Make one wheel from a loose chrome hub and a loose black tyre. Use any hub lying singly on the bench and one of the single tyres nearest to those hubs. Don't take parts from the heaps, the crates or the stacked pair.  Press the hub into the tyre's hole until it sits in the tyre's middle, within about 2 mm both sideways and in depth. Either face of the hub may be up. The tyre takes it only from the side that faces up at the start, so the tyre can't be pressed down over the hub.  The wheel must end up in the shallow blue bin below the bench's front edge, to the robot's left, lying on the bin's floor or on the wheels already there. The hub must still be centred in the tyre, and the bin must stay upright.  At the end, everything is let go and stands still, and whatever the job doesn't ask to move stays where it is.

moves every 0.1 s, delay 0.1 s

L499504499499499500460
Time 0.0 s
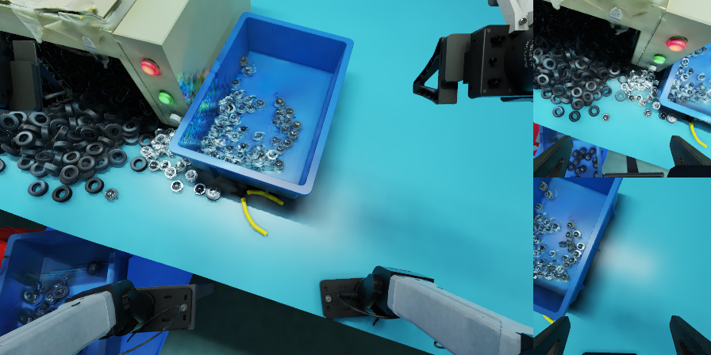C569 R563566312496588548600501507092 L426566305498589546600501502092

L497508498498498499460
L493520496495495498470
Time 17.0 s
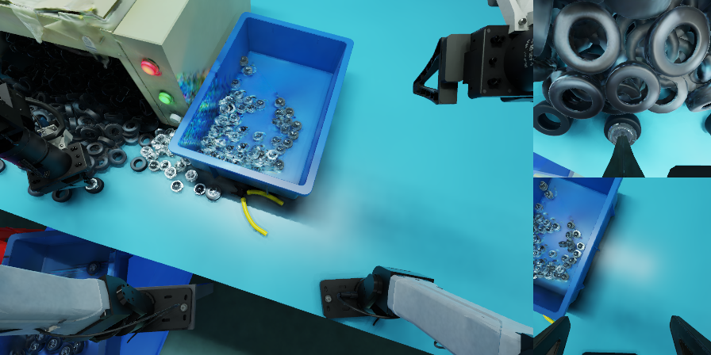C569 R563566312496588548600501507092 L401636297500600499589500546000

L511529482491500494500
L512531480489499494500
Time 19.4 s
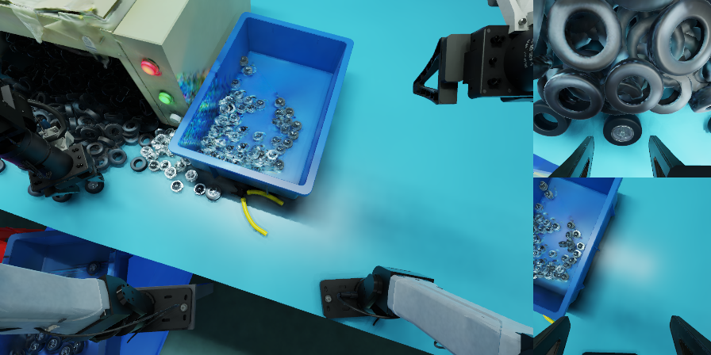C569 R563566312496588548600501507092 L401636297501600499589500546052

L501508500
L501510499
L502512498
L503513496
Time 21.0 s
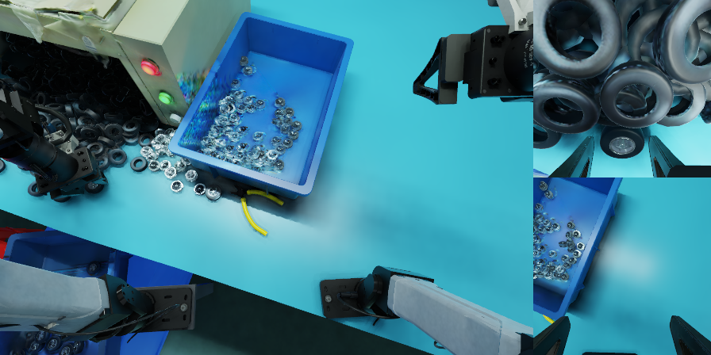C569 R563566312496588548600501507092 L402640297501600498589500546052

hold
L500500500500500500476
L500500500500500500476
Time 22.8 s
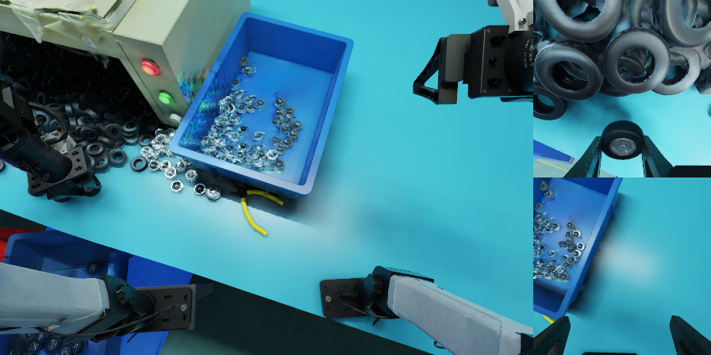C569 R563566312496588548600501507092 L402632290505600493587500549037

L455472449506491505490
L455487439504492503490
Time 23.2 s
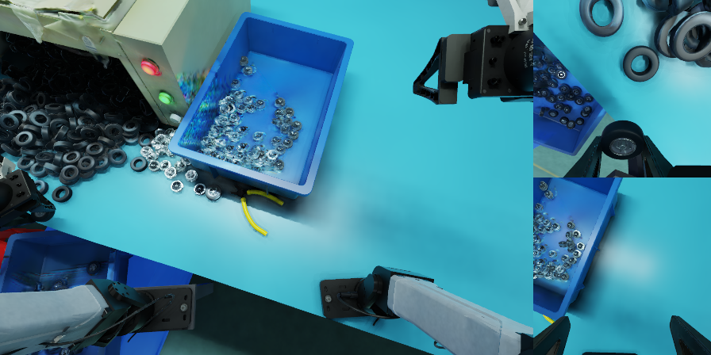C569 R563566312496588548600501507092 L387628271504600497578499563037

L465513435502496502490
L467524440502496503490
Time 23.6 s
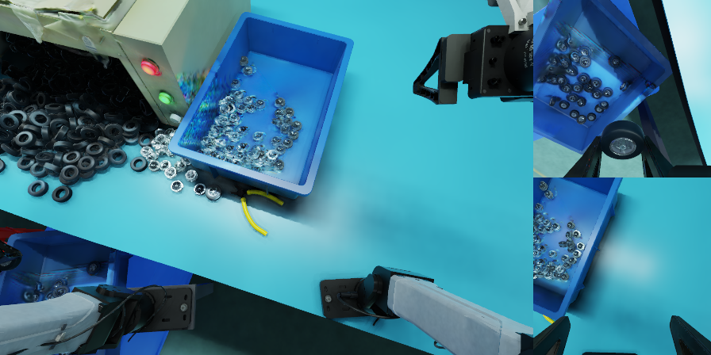C569 R563566312496588547600501507092 L374636250500600499569501572037

L489564464500495498490
L497571476500495497490
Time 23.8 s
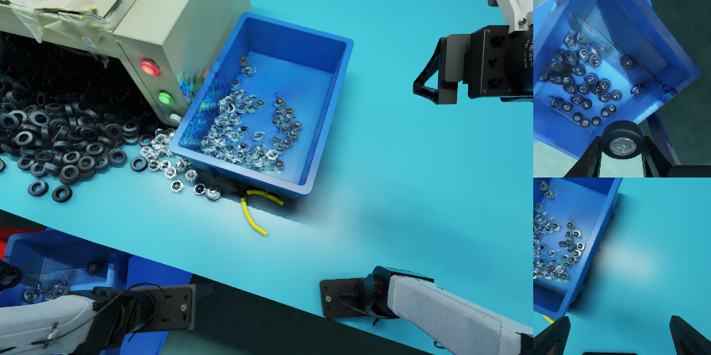C569 R563566312496588547600501507092 L371647243500600499566501575037

L500573483500494497490
L504573489500497497490
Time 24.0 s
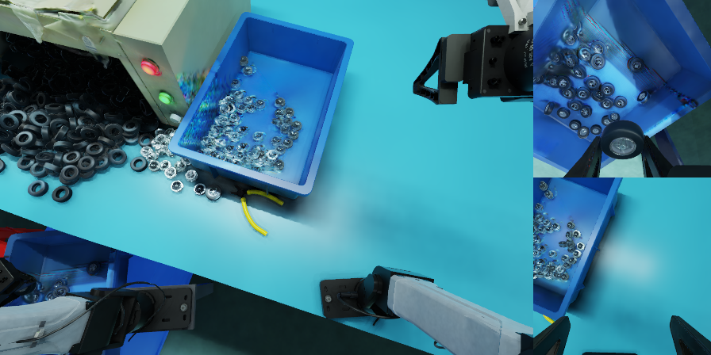C569 R563566312496588547600501507092 L370660241500600499564501577037

L505573492500498497490
L505566494
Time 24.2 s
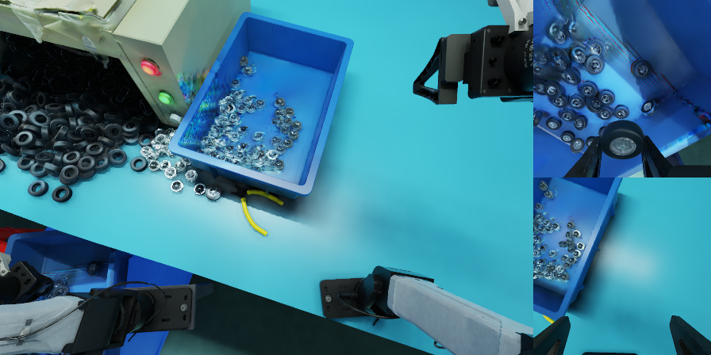C569 R563566312496588547600501507092 L370674240500600499563500577037

L506561495
L502550496
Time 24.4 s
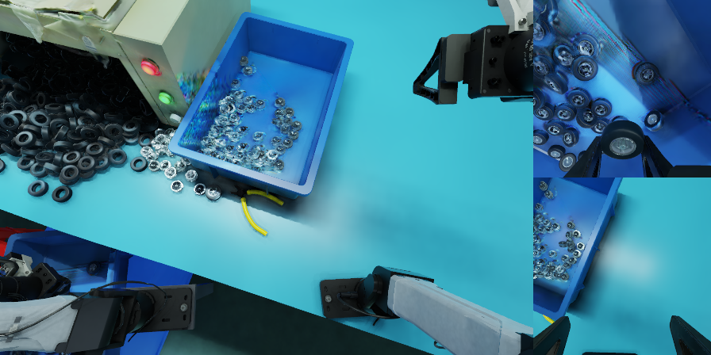C569 R563566312496588547600501507092 L371683240502600499563499578037

L496543497
L490533497
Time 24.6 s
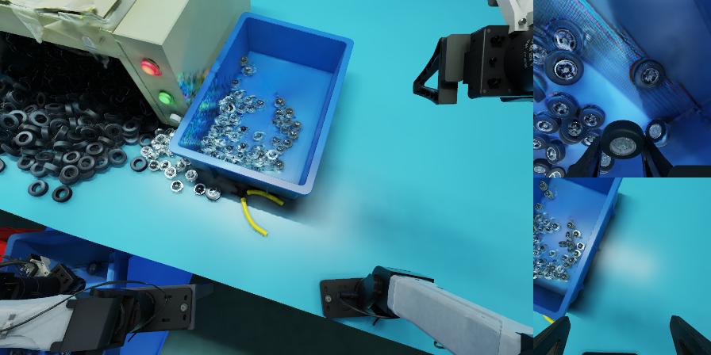C569 R563566312496588547600501507092 L374692239504600499563498578038

L489527497
L491518497
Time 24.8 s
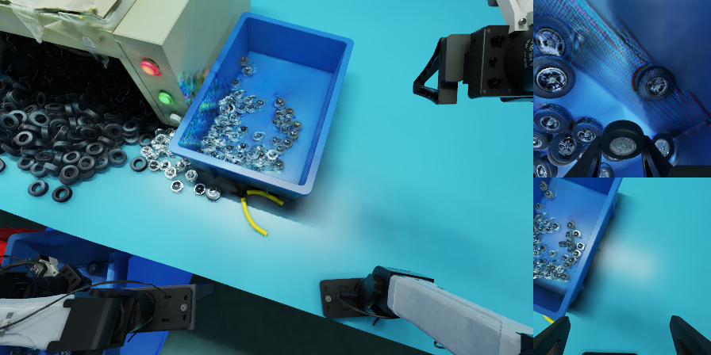C569 R563566312496588547600501507092 L374699239504600499563498578038

L491511497
L491505497
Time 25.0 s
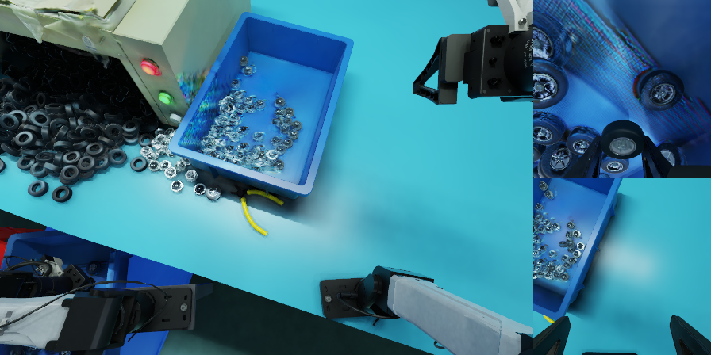C569 R563566312496588547600501507092 L374702239505600499563498578038

L489502497500499503490
L490500497
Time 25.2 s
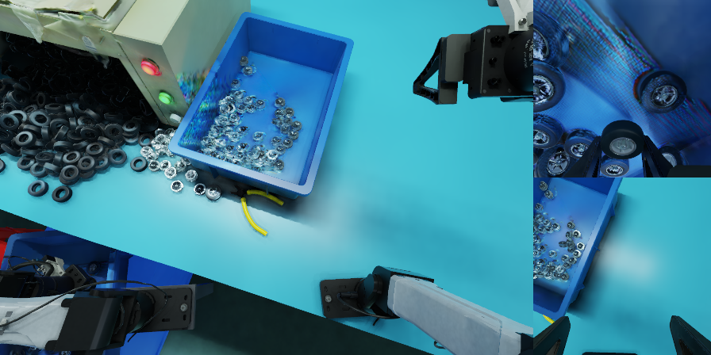C569 R563566312496588547600501507092 L374702239505600499563498578038

L490500497
L491500497
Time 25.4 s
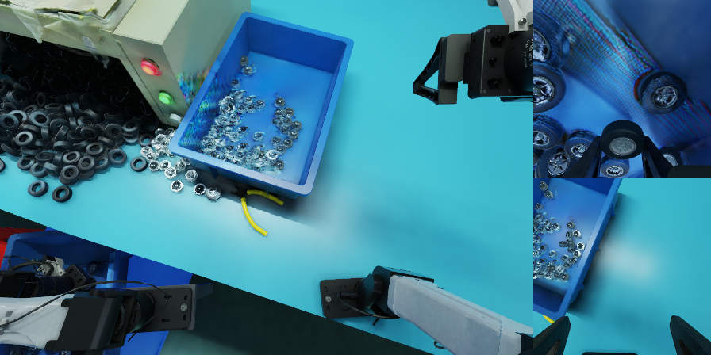C569 R563566312496588547600501507092 L374702239504600499563498578038

L490500497
L493500497
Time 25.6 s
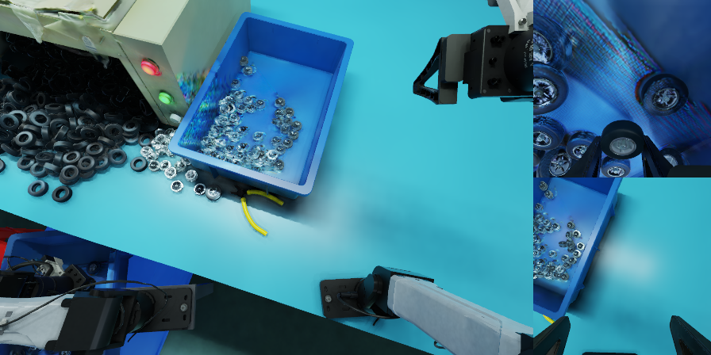C569 R563566312496588547600501507092 L372702239503600499563499578038

L496500498
hold
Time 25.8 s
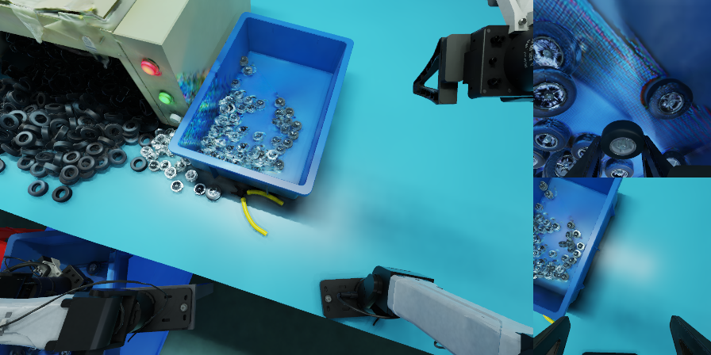C569 R563566312496588547600501507092 L371702239502600499562499578038

hold
L499503500
L500506500
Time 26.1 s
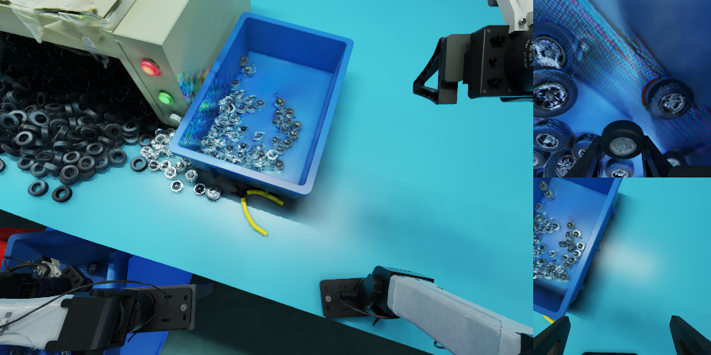C569 R563566312496588547600501507092 L371702239502600499562499578038

L500506500
L501507500
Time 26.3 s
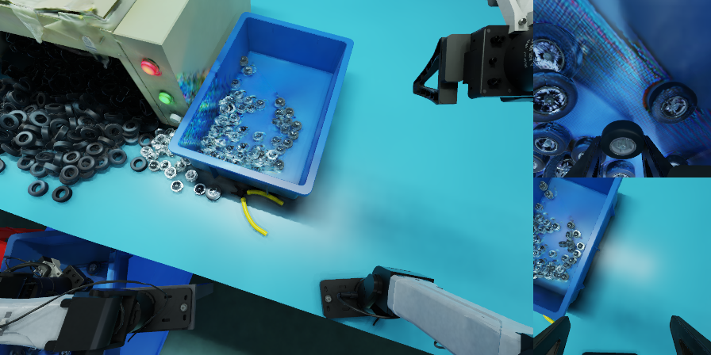C569 R563566312496588547600501507092 L371703239502600499562499578038

L500507500
L500506500
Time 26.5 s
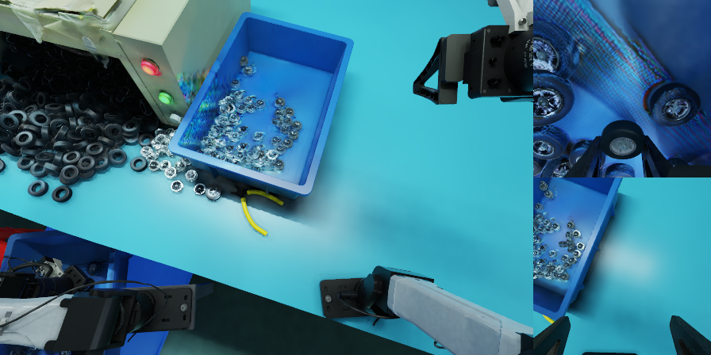C569 R563566312496588547600501507092 L371705239502600499562499578038

L501505500
L500505500
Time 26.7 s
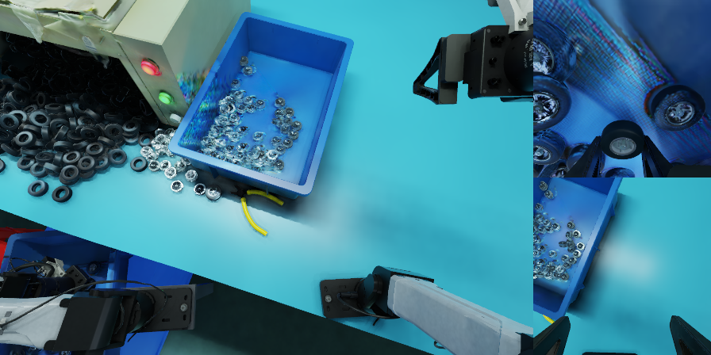C569 R563566312496588547600501507092 L371706239502600499562499578038

L500506500
L500507500
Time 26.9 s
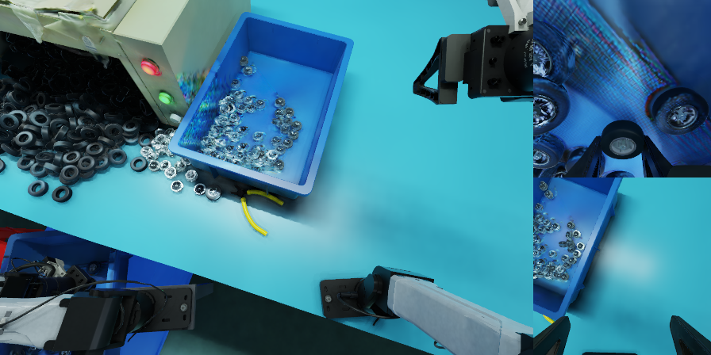C569 R563566312496588547600501507092 L371706239502600499562499578038

L501508500
L500500500
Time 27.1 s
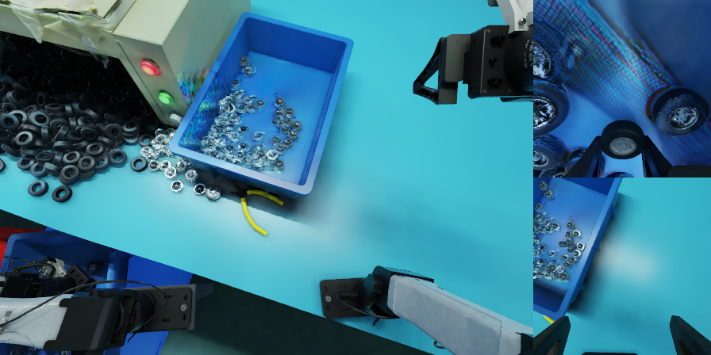C569 R563566312496588547600501507092 L371706239502600499562499578038

hold
L500499500
hold
L500498500
L501497501
L501496501
L501495501
L501494501
L501493501
L501492501
L501491501
L501491501
L500491501500500501514
L500491501500500501512
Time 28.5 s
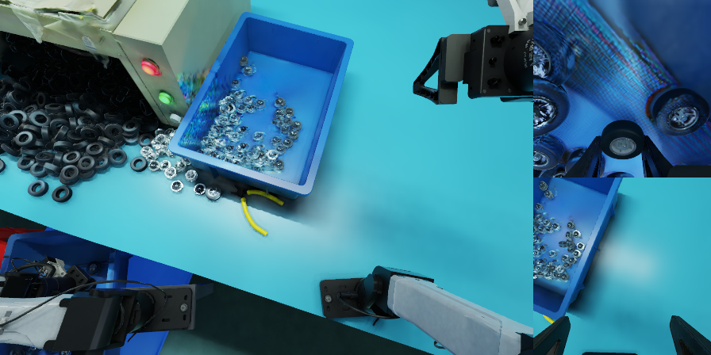C569 R563566312496588547600501507092 L371706239502600499562499578041

L501489501500500500507
L498488502
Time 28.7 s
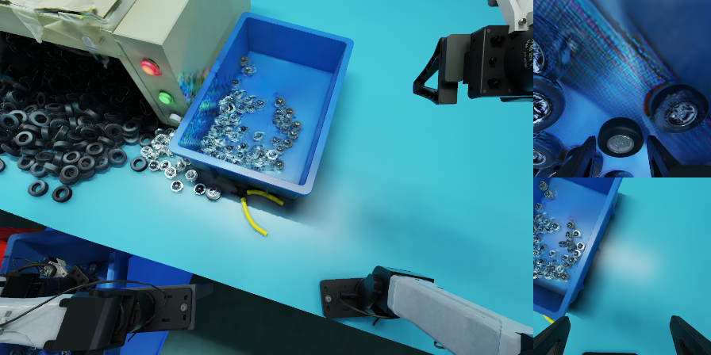C569 R563566312496588547600501507092 L373706239503600499562499578049

L494482502
L495477502
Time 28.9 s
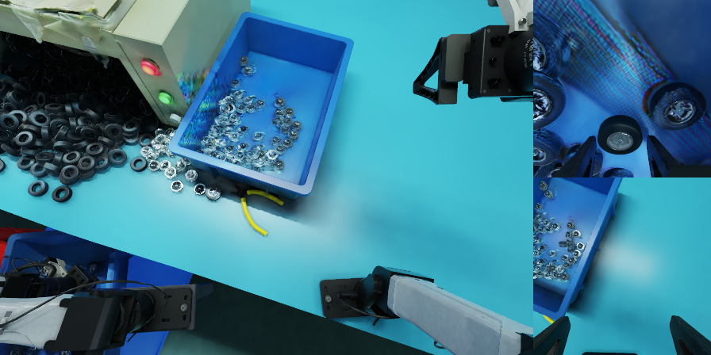C569 R563566312496588547600501507092 L372705239503600499562499578049

L495466502
L495458502
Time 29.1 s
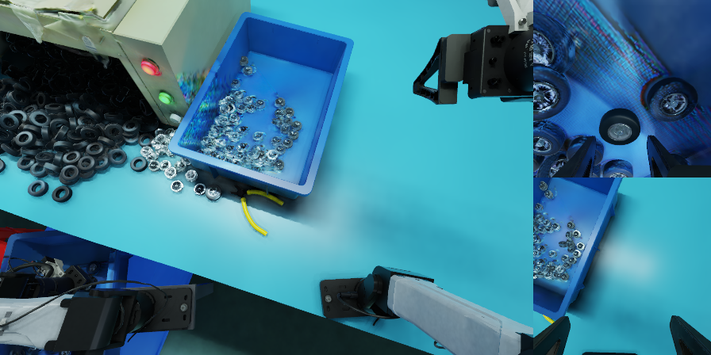C569 R563566312496588547600501507092 L373703239504600499562499578049

L494452502
L494449502500500503500
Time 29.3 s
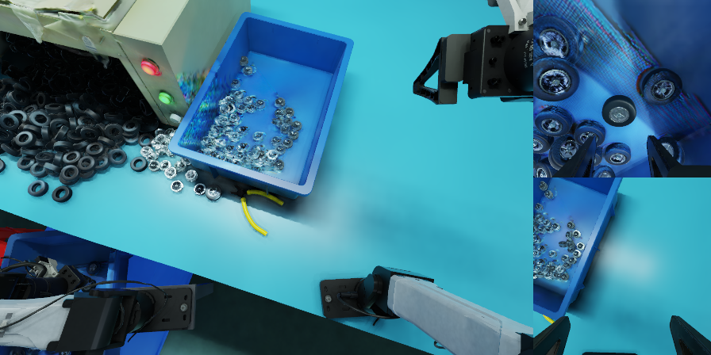C569 R563566312496588547600501507092 L372694239504600499562498578049

L495454502
L496459502
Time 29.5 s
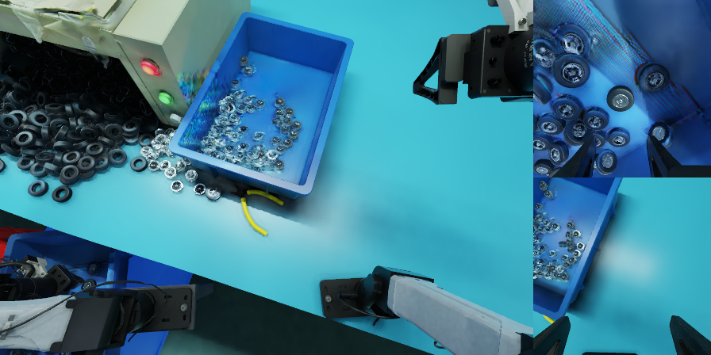C569 R563566312496588547600501507092 L371686239503600499562499578049

L498471502
L500478502
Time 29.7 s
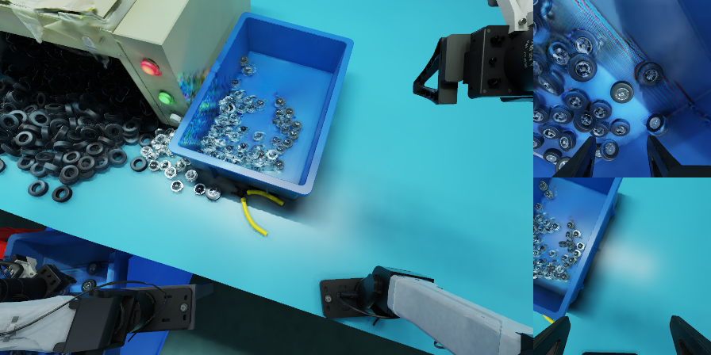C569 R563566312496588547600501507092 L371681239502600499562499578049

L501486502
L502491502
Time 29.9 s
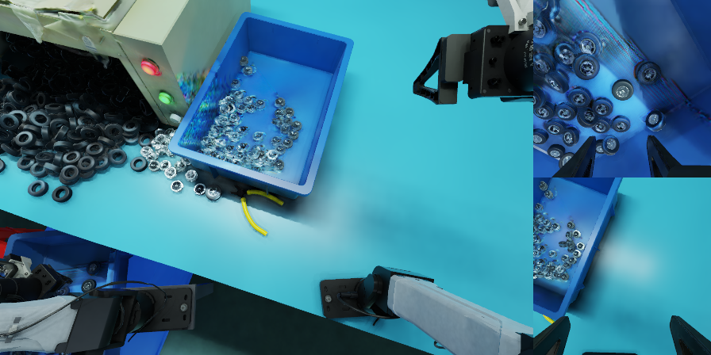C569 R563566312496588547600501507092 L371680239502600499562499578049

L501493502
L501494502
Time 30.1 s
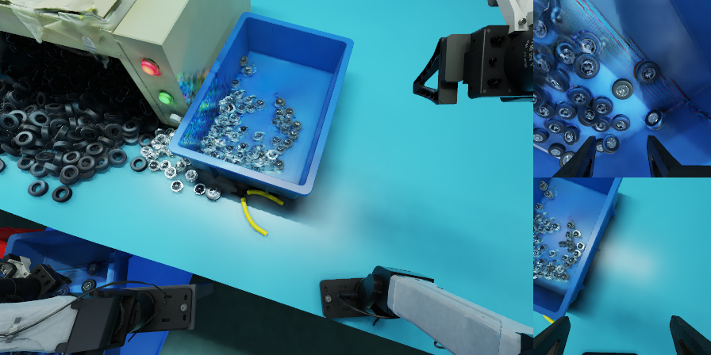C569 R563566312496588547600501507092 L371680239502600499562499578049

L501494502
L501494502
L501494501
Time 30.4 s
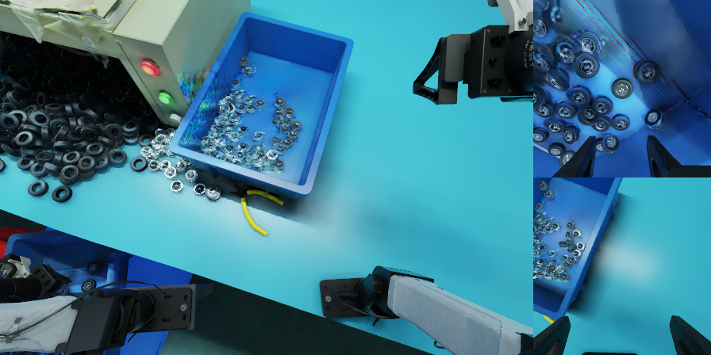C569 R563566312496588547600501507092 L371679239502600499562499578049

L500496501
hold
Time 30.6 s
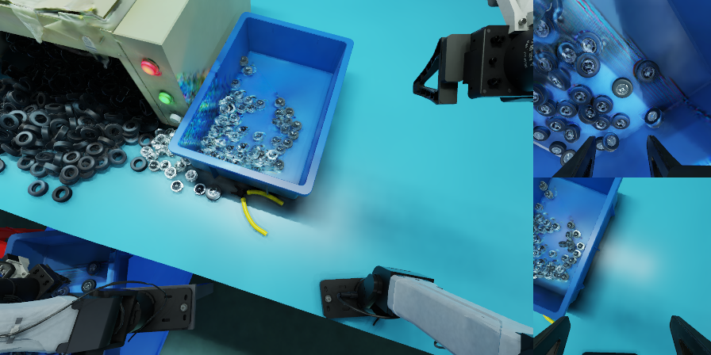C569 R563566312496588547600501507092 L371678239501600499562500578049

hold
hold
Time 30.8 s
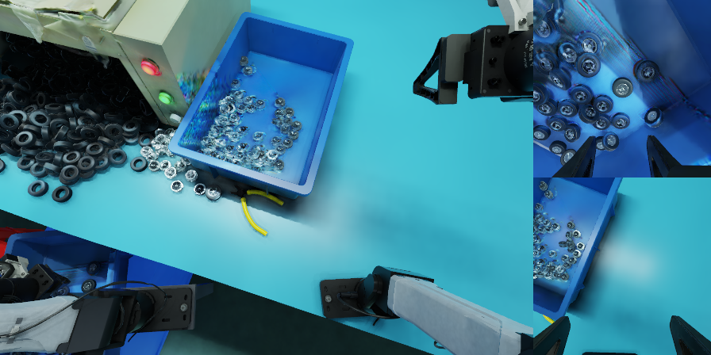C569 R563566312496588547600501507092 L371678239501600499562500579049

hold
hold
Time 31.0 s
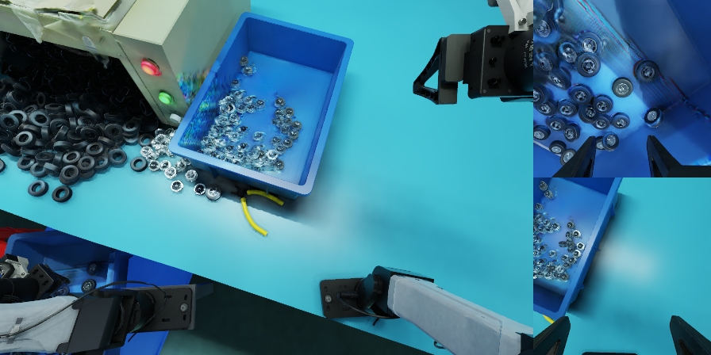C569 R563566312496588547600501507092 L371678239501600499562500579049

hold
hold
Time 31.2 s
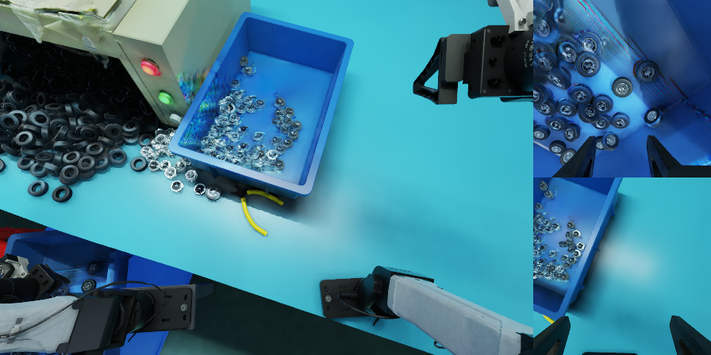C569 R563566312496588547600501507092 L371678239501600499562500579049

hold
hold
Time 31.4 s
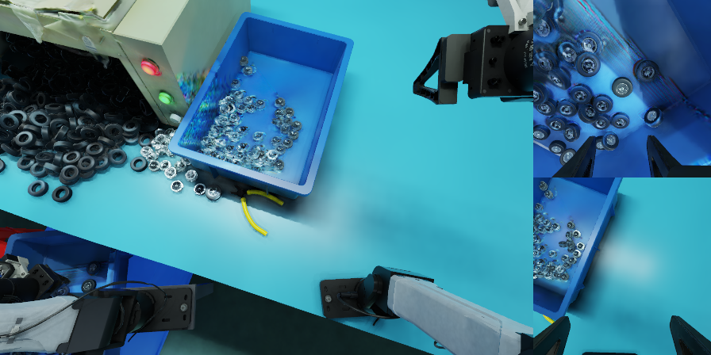C569 R563566312496588547600501507092 L371678239501600499562500579049

hold
hold
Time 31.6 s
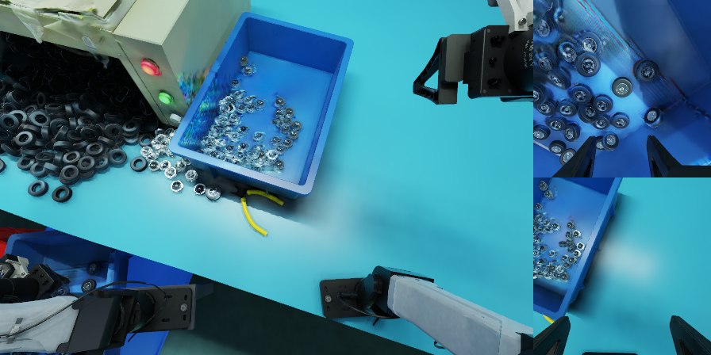C569 R563566312496588547600501507092 L371678239501600499562500579049

hold
hold
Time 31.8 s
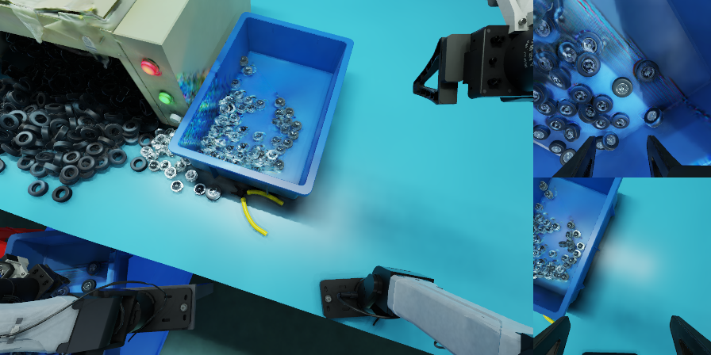C569 R563566312496588547600501507092 L371678239501600499562500579049

done
